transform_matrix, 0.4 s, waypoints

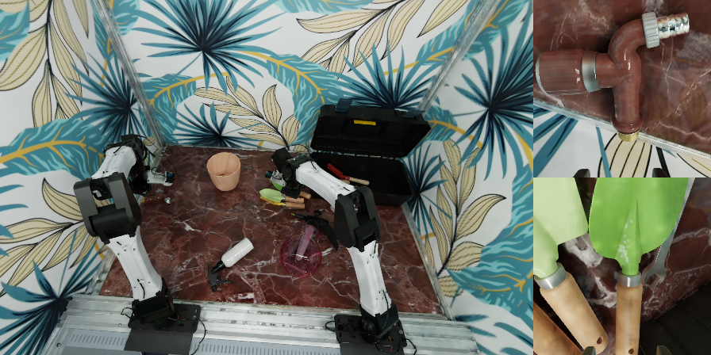R 462 -89 70, 39 -21 -90, 83 -34 44, 36. L 398 494 91, 11 20 -97, -95 -28 -16, 38. Camera -101 20 817, 64 1 -77, 6 -100 3
right matrix: 0.395 0.833 0.387 0.462 0.918 -0.340 -0.205 -0.089 -0.040 0.436 -0.899 0.070; gripper: 0.036
left matrix: 0.304 -0.946 0.108 0.398 -0.940 -0.280 0.197 0.494 -0.156 -0.161 -0.975 0.091; gripper: 0.038

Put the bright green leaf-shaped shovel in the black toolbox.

right matrix: 0.394 0.836 0.383 0.486 0.918 -0.337 -0.210 -0.105 -0.046 0.434 -0.900 0.017
left matrix: 0.305 -0.946 0.108 0.398 -0.940 -0.280 0.197 0.495 -0.156 -0.161 -0.974 0.091
